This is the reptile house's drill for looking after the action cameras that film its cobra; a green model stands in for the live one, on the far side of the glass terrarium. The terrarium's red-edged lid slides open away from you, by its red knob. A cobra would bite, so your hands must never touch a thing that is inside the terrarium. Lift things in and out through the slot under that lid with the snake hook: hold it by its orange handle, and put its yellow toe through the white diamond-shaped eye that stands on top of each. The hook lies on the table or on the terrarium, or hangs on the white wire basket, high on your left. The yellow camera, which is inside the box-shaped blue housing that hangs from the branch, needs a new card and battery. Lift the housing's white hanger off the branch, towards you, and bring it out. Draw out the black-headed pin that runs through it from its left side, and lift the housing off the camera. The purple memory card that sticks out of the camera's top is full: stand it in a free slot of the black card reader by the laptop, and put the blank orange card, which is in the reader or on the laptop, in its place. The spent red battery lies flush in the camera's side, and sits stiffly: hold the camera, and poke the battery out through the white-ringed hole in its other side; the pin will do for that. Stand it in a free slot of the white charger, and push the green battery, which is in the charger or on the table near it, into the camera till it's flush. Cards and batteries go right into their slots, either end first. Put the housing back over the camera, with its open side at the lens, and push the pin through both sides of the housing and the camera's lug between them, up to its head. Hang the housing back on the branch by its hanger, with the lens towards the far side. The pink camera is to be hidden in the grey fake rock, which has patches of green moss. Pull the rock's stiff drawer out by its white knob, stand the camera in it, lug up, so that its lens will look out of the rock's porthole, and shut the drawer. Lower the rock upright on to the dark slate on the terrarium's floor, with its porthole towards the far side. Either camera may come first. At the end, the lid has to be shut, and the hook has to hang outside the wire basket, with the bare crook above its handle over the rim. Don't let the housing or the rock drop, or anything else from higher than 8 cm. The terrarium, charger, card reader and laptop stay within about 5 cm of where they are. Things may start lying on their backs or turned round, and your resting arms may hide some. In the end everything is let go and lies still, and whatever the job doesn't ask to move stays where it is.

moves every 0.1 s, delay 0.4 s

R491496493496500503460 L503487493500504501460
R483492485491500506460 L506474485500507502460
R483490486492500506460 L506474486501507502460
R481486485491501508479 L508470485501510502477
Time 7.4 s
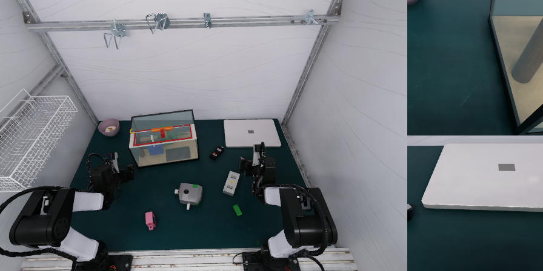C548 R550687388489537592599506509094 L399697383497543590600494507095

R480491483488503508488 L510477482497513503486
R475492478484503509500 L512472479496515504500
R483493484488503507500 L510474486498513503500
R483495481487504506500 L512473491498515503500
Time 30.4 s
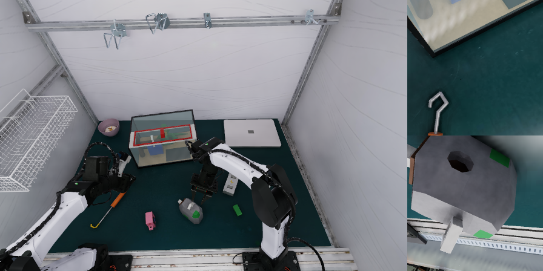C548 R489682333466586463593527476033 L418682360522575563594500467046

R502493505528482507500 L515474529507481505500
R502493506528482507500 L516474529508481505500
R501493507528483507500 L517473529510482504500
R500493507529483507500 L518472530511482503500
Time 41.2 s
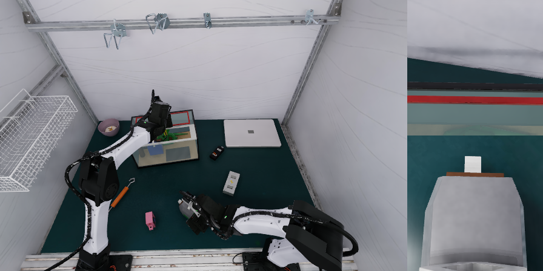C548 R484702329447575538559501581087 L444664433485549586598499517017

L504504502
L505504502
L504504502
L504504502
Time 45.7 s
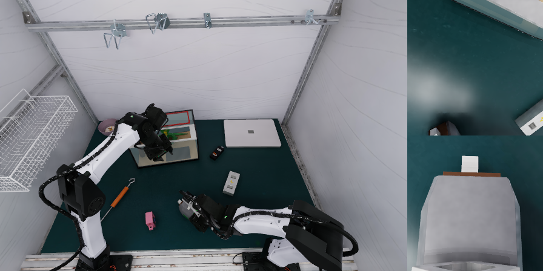C548 R484702329447575538559501581058 L458669374523596515580472553042

L505518457479488497500
L505513465483490497500
L504508470486492498500
L503505474488494498500
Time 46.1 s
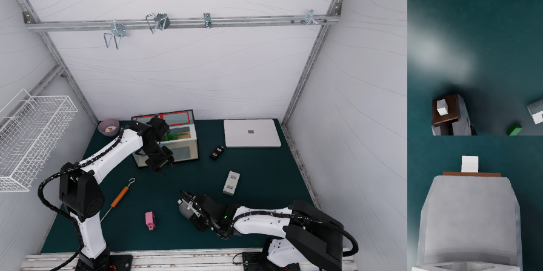C548 R484702329447575538559501581058 L460677363528596497573481566042

L502503476490495499500
L501503476490495500500
L500502477491496500500
L499502478491496500500
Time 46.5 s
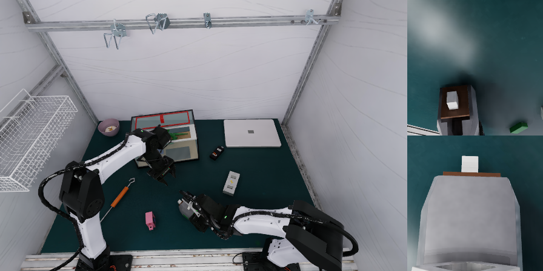C548 R484702329447575538559501581058 L461686355532593483565492575042

L499502478491497501500
L499501478491497501500
L498500479491497501500
L497499480492498501500
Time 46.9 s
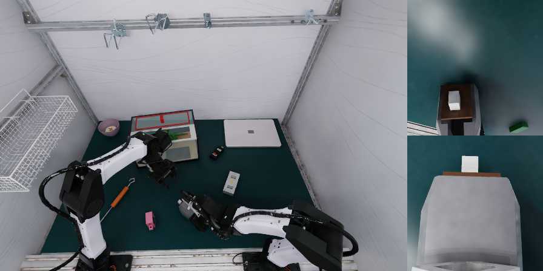C548 R484702329447575538559501581058 L462689353534592480562494578042

L497498481493498501500
L496497482493498502500
L496497482493499502500
L496496482494499502500
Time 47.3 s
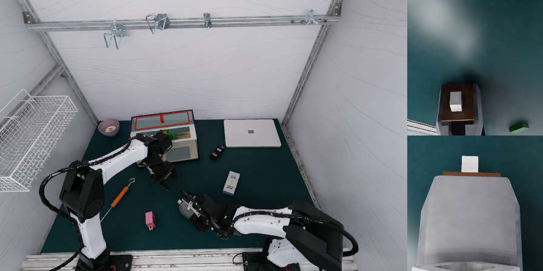C548 R484702329447575538559501581058 L463690352535591478561496579042

L496496482494499502500
L496496482494499502500
L496496482494499502500
L496496482493499502500
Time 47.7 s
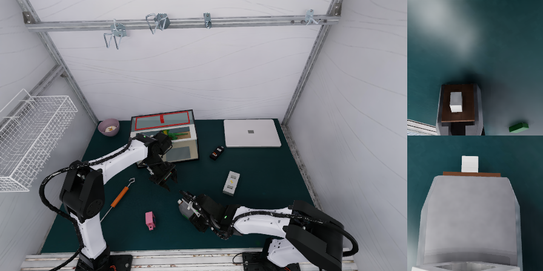C548 R484702329447575538559501581058 L463690351535591478560496580042

L496495484494499502500
L496495488495499501500
L496496490496499501500
L497496491497500501500
L496496491497500501500
L496496491497500501500
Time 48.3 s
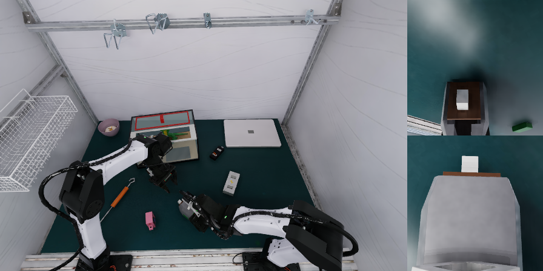C548 R484702329447575538559501581058 L463690349535590475560499580042

L496496491497500501500
L496496491497500501500
L496497491497500501500
L497497493
L498498495
L499499497
L499500497
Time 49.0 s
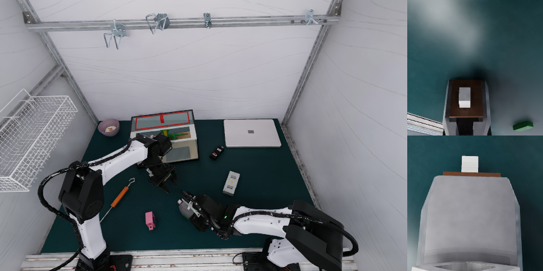C548 R484702329447575538559501581058 L463690349535590475560499580042

L499500498
L499499498
L500499498
L499499498
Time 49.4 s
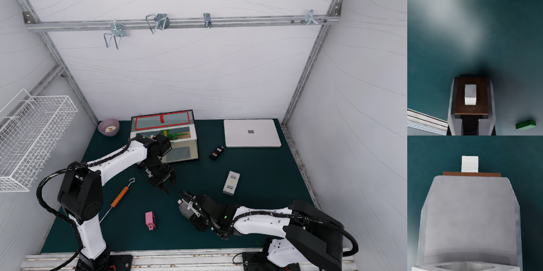C548 R484702329447575538559501581058 L462690348534590474560500580042

L500499498
L500499498
L499499498
L500499498
L500499498
L504510494
L509520489
L514528487
L516526492
L515519500503499498500
L513517503503499498500
L511516503502499498500
L510517501
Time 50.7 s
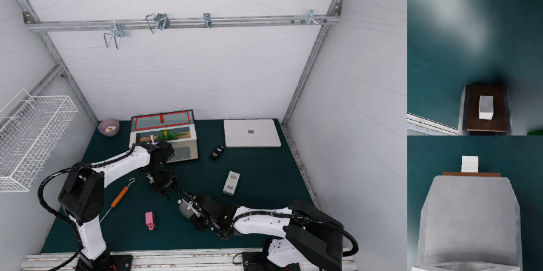C548 R484702329447575538559501581058 L464696342532590470561504579042

L507514501
L506514502
L506514501
L506516500
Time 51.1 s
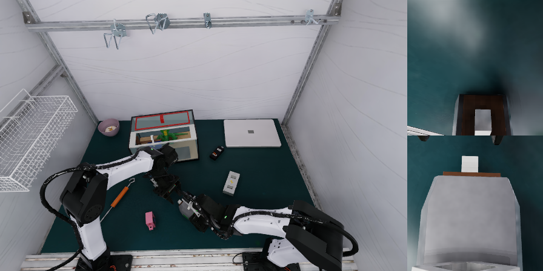C548 R484702329447575538559501581058 L467700341534590472561502579042

L505518499
L505519499
L504517499
L503514500
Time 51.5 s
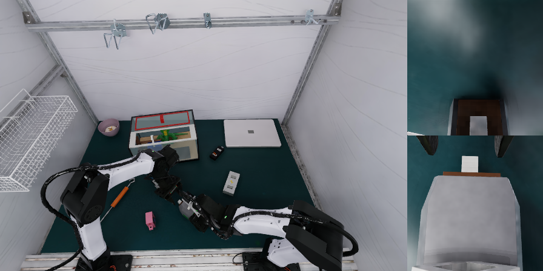C548 R484702329447575538559501581058 L468701341535590474561500579042

L503511501
L502511501
L501511500
L501511500
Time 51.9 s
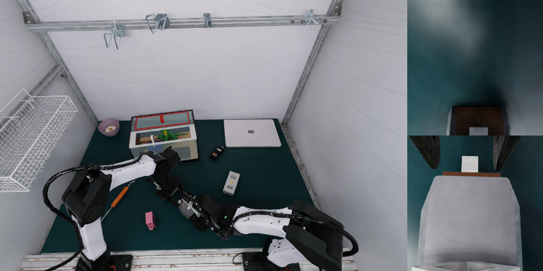C548 R484702329447575538559501581058 L469703340535590474561500579042

L501511500
L501511500
L501511499
L501511499
L501511500
L501511500
L501511500
L501511500
L501514500498499502500
L501517500497499503500
L501518499497499503500
L501513500498500502500
L500509500
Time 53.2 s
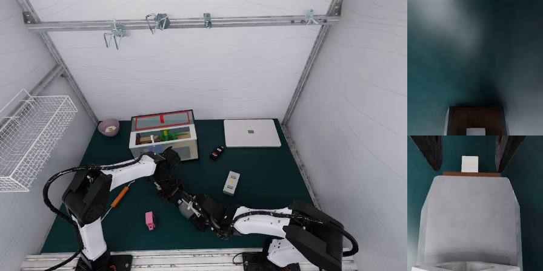C548 R484702329447575538559501581058 L470704341535590474561499580042

L500502501
L500497500501500500500
L499498500
L499498500
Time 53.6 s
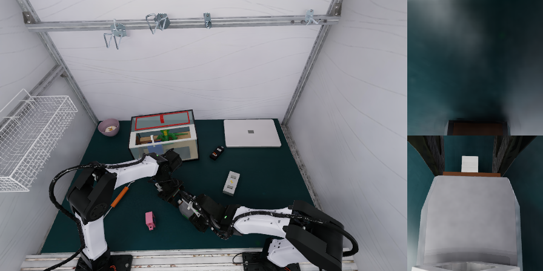C548 R484702329447575538559501581058 L470707340534590472560502580042

L499498500
L500498501
L500498501
L500498501
L500498501
L500498501
L500498501
L500498501
L500498501
L500498501
L500498501
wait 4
L499500500500500500491
L500500500500500500491
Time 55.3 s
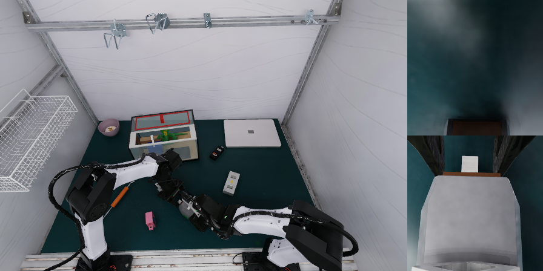C548 R484702329447575538559501581058 L470707340534590473560501580042

L500500500500500500482
L500500500500500500482
L500500500500500500482
L500500500500500500487
L500500500500500500490
L499500500500500500490
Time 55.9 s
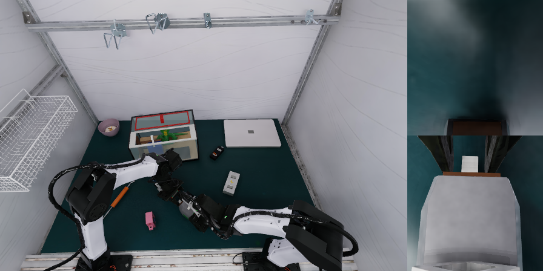C548 R484702329447575538559501581058 L470707340534590473560501580023

L499500500500500500495
L500500500500500500495
L491500506500500500495
L483500513
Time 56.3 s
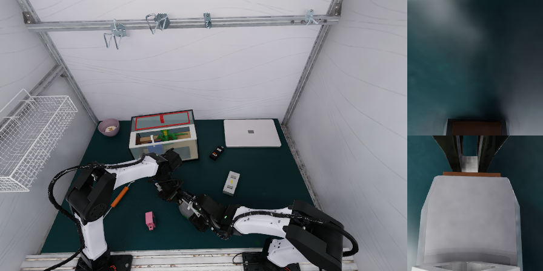C548 R484702329447575538559501581058 L470707340534590473560501580013

L476500517
L471500522
L479500517
L482501516
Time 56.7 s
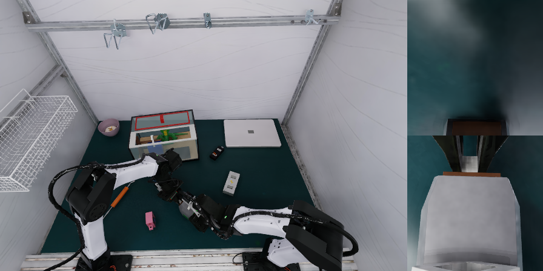C548 R484702329447575538559501581058 L470707341534590473560501580013

R502502499 L485503515
R502502499 L484504516
R502502499 L488504512
R502502499 L489504511
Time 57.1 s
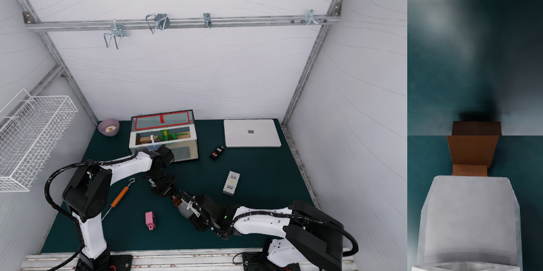C548 R483702329445575538558501582058 L462706345534590474559501581013

R502502499 L490504510
R502502499 L490504511
R502502499 L490504511
R502502499 L490504510
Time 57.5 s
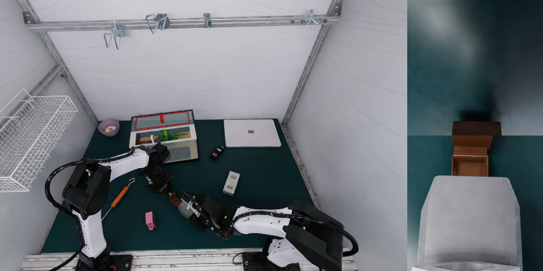C548 R483702329445575538558501581058 L458706348533590474559501580013

R502502499 L490504510
R502502499 L491504509
R501502499 L493504508
R501502499 L495504506
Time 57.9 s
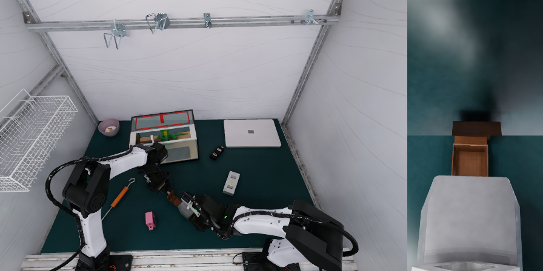C548 R483702329446575538558501581058 L456706350533590474560501580013

R501502499 L497504505
R501502499 L497504505
R501502499 L497504505
R502502500 L497504505
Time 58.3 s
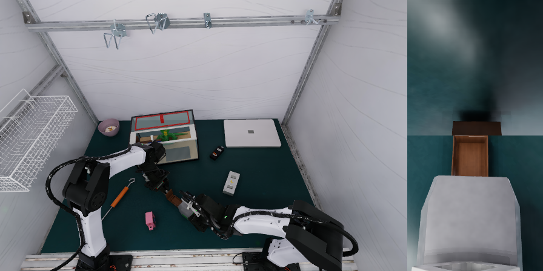C548 R483702329446575538558501581058 L454706352534590474560501580013

R502502500 L497504505
R502501500 L497503505
L498502503
L499501502
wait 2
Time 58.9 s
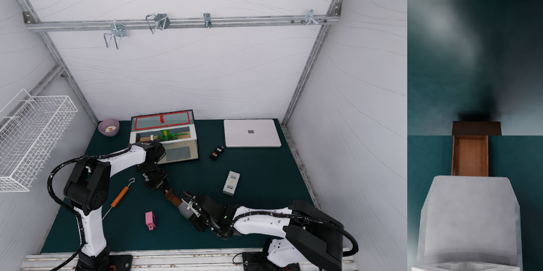C548 R483702329446575538559501581058 L454706352534590473560502580013

L500501501500501500516
L500501501500501500516
L500502500500500500512
L501503496
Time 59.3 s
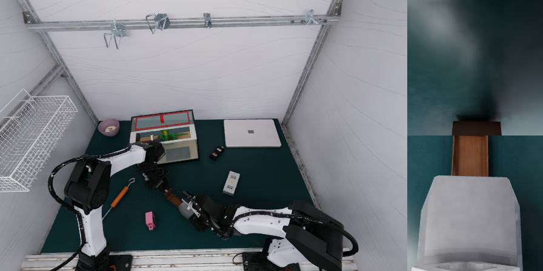C548 R483702329446575538559501581058 L453706353534590473560502580013

L501504495
L501504495
L498491498
L495478500
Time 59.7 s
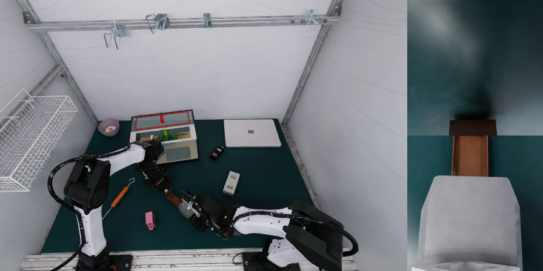C548 R483702329446575538560502580058 L453706354535590474561499579028

L492465497498501504500
L490459490499503507500
L491462474500508513500
L491466463501511518500
L492472456503513521500
